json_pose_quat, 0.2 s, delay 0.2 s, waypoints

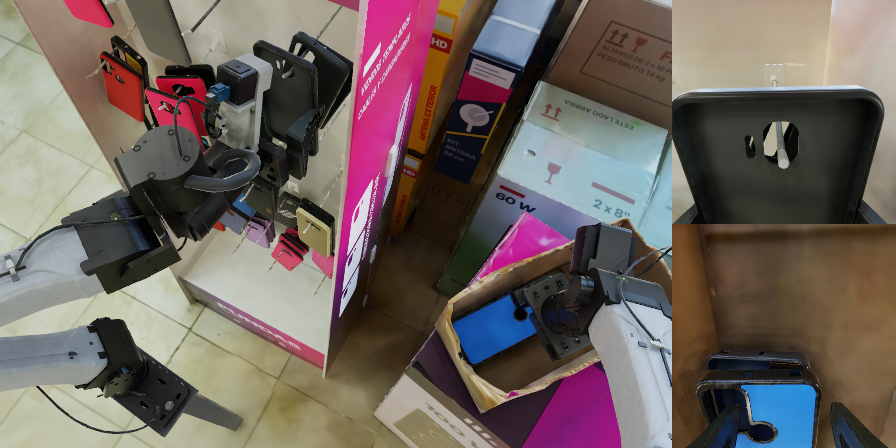R 407 -184 47, 17 9 -98, -53 -83 -16, 61. L 357 219 351, 100 -1 -1, -1 -100 -1, 77. Camera 65 -33 809, 37 24 -90, 54 -84 0
{"right": {"position": [0.407, -0.184, 0.047], "rotation": [0.066, -0.955, 0.281, -0.068], "gripper": 0.061}, "left": {"position": [0.357, 0.219, 0.351], "rotation": [0.002, 0.711, -0.005, 0.703], "gripper": 0.077}}

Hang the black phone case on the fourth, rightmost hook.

{"right": {"position": [0.408, -0.182, 0.044], "rotation": [0.062, -0.955, 0.281, -0.065]}, "left": {"position": [0.378, 0.221, 0.345], "rotation": [0.003, 0.711, -0.004, 0.703], "gripper": 0.062}}
